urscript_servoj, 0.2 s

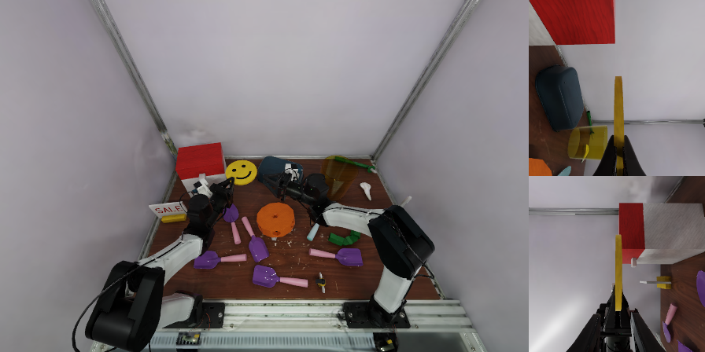R joints 33 108 62 49 -32 91, 403 59 237, 44 90 1, 1 1 -100, 26. L joints -11 77 31 47 11 -89, 400 192 235, 92 -38 0, 0 -1 100, 7. Camera -49 63 800, 64 1 -77, 0 -100 -1
servoj([0.5697, 1.8922, 1.0755, 0.8592, -0.5591, 1.5854]) # right
rq_move(183) # right
servoj([-0.1970, 1.3526, 0.5334, 0.8261, 0.1869, -1.5500]) # left
rq_move(235) # left

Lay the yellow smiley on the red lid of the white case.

servoj([0.5376, 1.8094, 1.0902, 0.6663, -0.5009, 1.5370]) # right
rq_move(182) # right
servoj([-0.1843, 1.3078, 0.6089, 0.6943, 0.1717, -1.5518]) # left
rq_move(255) # left
